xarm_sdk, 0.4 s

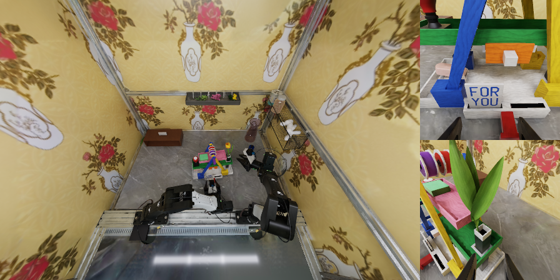R 307 -245 196, 62 74 -24, 77 -63 5, 30. L 197 -56 59, 97 12 -23, 13 -99 2, 58. Camera -134 -53 893, 65 0 -76, 0 -100 -1
right.set_servo_cartesian([307.3, -245.4, 195.6, 167.2, -75.8, 63.1])
right.set_gripper_position(274)
left.set_servo_cartesian([197.4, -56.3, 59.4, 176.1, -77.0, 11.0])
left.set_gripper_position(526)

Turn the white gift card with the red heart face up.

right.set_servo_cartesian([307.2, -245.3, 195.4, 167.3, -75.8, 63.1])
right.set_gripper_position(273)
left.set_servo_cartesian([159.6, -53.9, 50.1, 182.5, -68.8, 0.2])
left.set_gripper_position(635)
